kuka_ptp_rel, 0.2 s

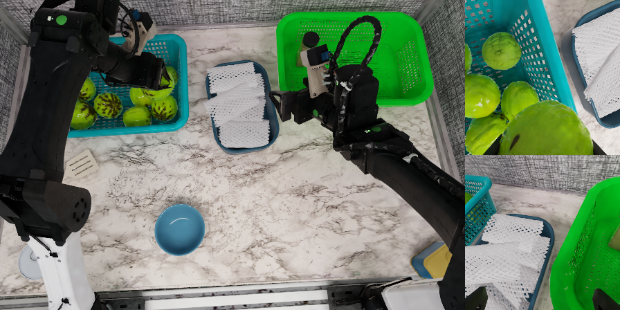R joints 13 100 61 6 -16 4, 468 -146 148, 72 45 -53, 41 -89 -21, 92. L joints -10 136 140 -79 20 4, 493 156 164, 18 -38 -91, -32 -90 31, 64. Camera 143 5 750, 28 -2 -96, -5 -100 0

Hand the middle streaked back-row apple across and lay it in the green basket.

R: PTP_REL {A1 1.62, A2 -2.66, A3 -5.56, A4 6.24, A5 -1.90, A6 1.49}
R: GRIP(92.4)
L: PTP_REL {A1 -1.64, A2 1.76, A3 2.97, A4 -2.94, A5 5.04, A6 -3.68}
L: GRIP(22.5)
